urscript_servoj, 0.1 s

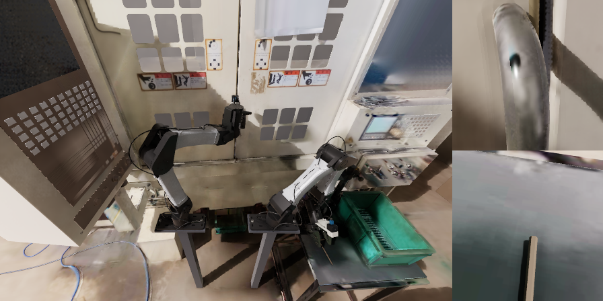R joints -63 137 45 -19 54 114, -30 -439 34, -82 -18 -55, -22 98 1, 51. L joints -46 82 61 13 -42 -5, 379 -34 465, 99 -6 -11, -6 -100 0, 12. Camera -408 -1 869, 78 1 -62, 1 -100 0
servoj([-1.1053, 2.3982, 0.7883, -0.3257, 0.9448, 1.9959]) # right
rq_move(114) # right
servoj([-0.8080, 1.4239, 1.0605, 0.2210, -0.7342, -0.0890]) # left
rq_move(223) # left

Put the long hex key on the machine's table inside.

servoj([-1.1087, 2.4214, 0.8066, -0.3210, 0.9468, 1.9922]) # right
rq_move(116) # right
servoj([-0.7941, 1.4430, 1.0906, 0.2232, -0.7213, -0.0766]) # left
rq_move(255) # left
